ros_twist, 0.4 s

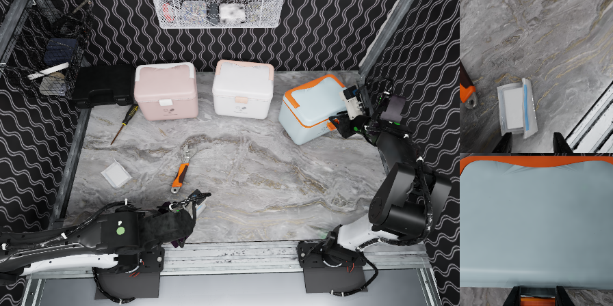R 413 -357 151, 70 36 -62, 45 -89 -1, 30. L 97 121 137, 44 -38 -81, -75 -65 -11, 38. Camera -99 17 897, 46 -2 -89, -3 -100 1

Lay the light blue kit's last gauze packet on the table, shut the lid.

right_twist: {linear: {x: 0.120, y: -0.057, z: -0.001}, angular: {x: 0.00, y: -0.01, z: -0.14}}
right_gripper: {position: 0.020}
left_twist: {linear: {x: 0.000, y: 0.000, z: 0.000}, angular: {x: 0.00, y: 0.00, z: 0.00}}
left_gripper: {position: 0.039}
